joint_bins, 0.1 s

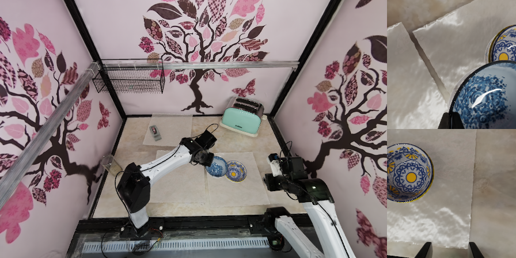R joints 4 38 51 -73 -1 -1, 156 -292 179, 49 5 -87, 9 -100 0, 35. L joints -49 101 87 -51 3 -22, 274 -13 153, 27 -33 -91, -47 -87 18, 3. Camera -126 69 880, 65 -2 -76, -3 -100 1

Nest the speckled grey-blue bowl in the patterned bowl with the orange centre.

128 128 128 128 128 128 100 124 142 148 122 129 132 0
